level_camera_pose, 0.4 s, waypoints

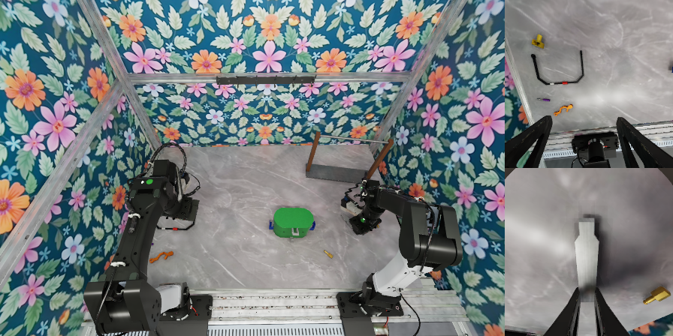R 419 872 377, 1 100 -3, 87 0 49, 19. L -241 692 365, 3 97 25, 99 0 -15, 86. Camera 888, -1 78 63, 100 1 0
R605718344501600497587500549019 L440673341503597525599500485086

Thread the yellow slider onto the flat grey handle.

R596710349494600505579501561000 L429683353509594532597499474077
